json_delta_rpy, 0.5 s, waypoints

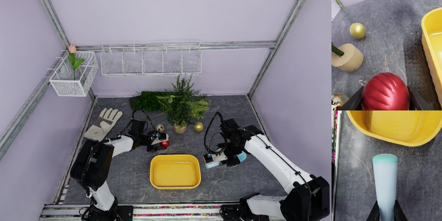R 191 -204 121, -3 20 -98, 97 24 2, 20. L 324 58 72, 17 -83 -53, -96 -3 -26, 56. Camera -121 46 879, 64 0 -77, -1 -100 -1

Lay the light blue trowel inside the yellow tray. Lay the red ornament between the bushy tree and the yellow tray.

{"right": {"position": {"x": -61.2, "y": 56.7, "z": 1.8}, "rotation": {"roll": -0.2, "pitch": 1.3, "yaw": 2.6}, "grip": 0.16}, "left": {"position": {"x": 19.7, "y": -73.3, "z": -35.1}, "rotation": {"roll": -12.0, "pitch": -2.5, "yaw": -4.0}, "grip": 0.55}}
